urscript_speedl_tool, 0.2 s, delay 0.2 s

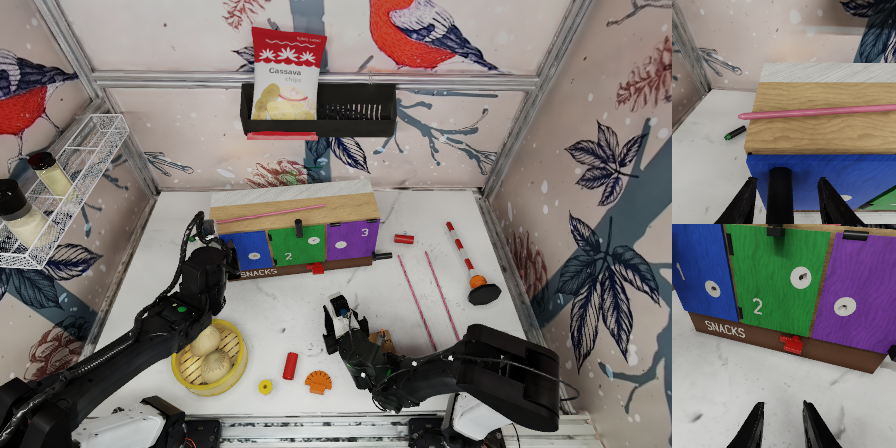R 4 759 363, -37 24 90, 92 -5 40, 26. L -260 668 476, -13 32 94, 99 0 14, 41. Camera 883, 1 77 63, 100 -2 0

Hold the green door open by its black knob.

speedl(in_tool([0.002, 0.000, -0.002, -0.01, 0.01, 0.01]), a=5) # right
rq_move(184) # right
speedl(in_tool([0.026, 0.035, -0.148, -0.08, -0.09, 0.09]), a=5) # left
rq_move(136) # left
